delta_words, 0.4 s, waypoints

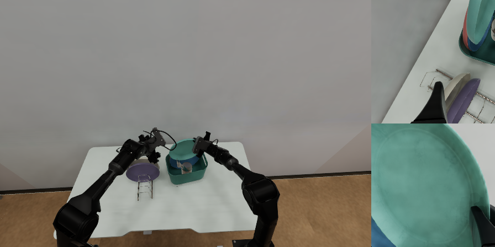R 71 752 602, -51 41 76, 36 -70 62, 4. L -140 684 493, 19 78 59, 55 41 -72, 69. Camera 1056, 1 72 70, 100 -2 0

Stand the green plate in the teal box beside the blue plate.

R left 13 down 71 away 5 tipaway 1 ccw 1 tipright 9 close 4 L right 0 tipaway 0 open 1
